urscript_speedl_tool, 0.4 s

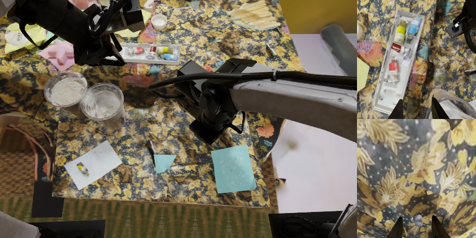R 91 548 187, 2 100 -2, 70 0 71, 33. L -123 373 308, 45 87 18, 23 8 -97, 32. Camera 562, 2 92 39, 100 -2 0

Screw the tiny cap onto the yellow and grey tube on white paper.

speedl(in_tool([0.000, 0.001, 0.000, -0.01, -0.01, 0.01]), a=5) # right
rq_move(162) # right
speedl(in_tool([-0.066, 0.121, -0.034, -0.07, -0.25, 0.37]), a=5) # left
rq_move(163) # left
